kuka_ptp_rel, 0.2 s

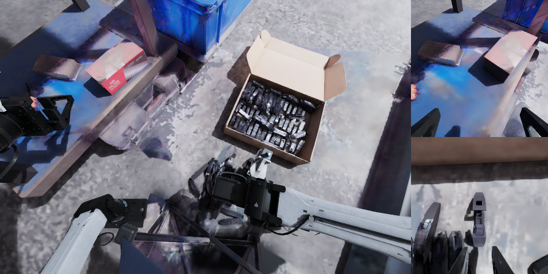R joints 74 79 44 -60 24 103, 115 -155 59, 37 -20 -91, -46 -89 1, 29. L joints 19 51 64 -49 16 9, 269 354 306, 83 0 -55, 1 -100 2, 95. Camera 87 -1 610, 29 -1 -96, -1 -100 0

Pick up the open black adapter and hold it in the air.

R: PTP_REL {A1 0.04, A2 0.38, A3 -0.94, A4 1.04, A5 0.01, A6 0.16}
R: GRIP(27.6)
